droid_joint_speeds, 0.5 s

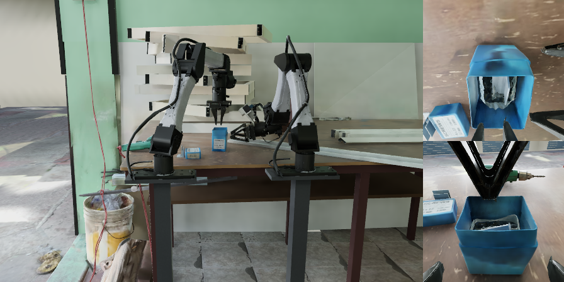R joints 5 113 43 28 -71 -39, 342 -39 66, 16 97 -21, 99 -16 -2, 91. L joints -30 122 114 -84 1 -21, 347 24 120, -3 1 -100, -16 -99 0, 15. Camera -1070 144 347, 98 -6 -21, -6 -100 0

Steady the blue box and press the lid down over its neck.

[0.02, 0.01, -0.01, 0.05, 0.03, 0.02, 0.00, 0.14, -0.60, -0.88, 0.55, 0.19, 0.71, 0.00]
